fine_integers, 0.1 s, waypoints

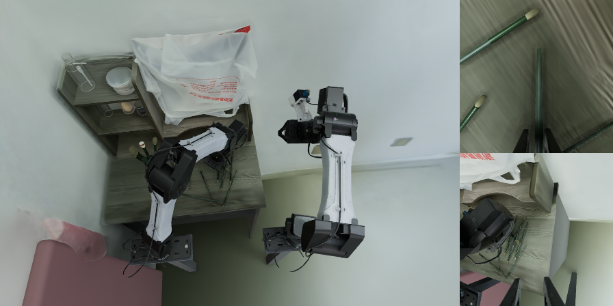R 268 -200 270, 47 43 -77, 17 -90 -40, 23. L 316 36 17, 17 28 -95, 84 -54 -1, 16. Camera -152 -14 965, 47 -2 -88, -8 -100 -2
26815,-20035,26984,-26030,-786,-7052,2307,31584,3620,1721,-25902,-14054,-4265,1585

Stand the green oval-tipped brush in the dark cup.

26786,-20028,26951,-26029,-802,-7134,2366,31668,3664,1255,-25944,-13963,-4264,1555
